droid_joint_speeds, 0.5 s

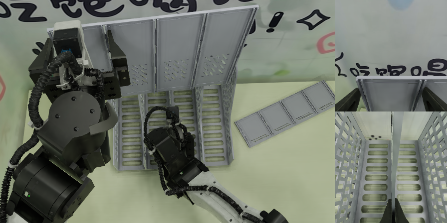R joints 36 93 52 -9 26 26, 366 -51 90, 72 -1 -69, 0 -100 1, 3. L joints -38 91 131 -44 -44 -3, 367 95 562, 99 11 -7, 11 -99 -2, 87. Camera 56 -22 1050, 36 -2 -93, -5 -100 0

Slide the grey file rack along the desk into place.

[0.15, -0.22, -0.19, -0.09, 0.09, 0.13, 1.00, 0.00, 0.00, 0.00, 0.00, 0.00, 0.00, 0.25]
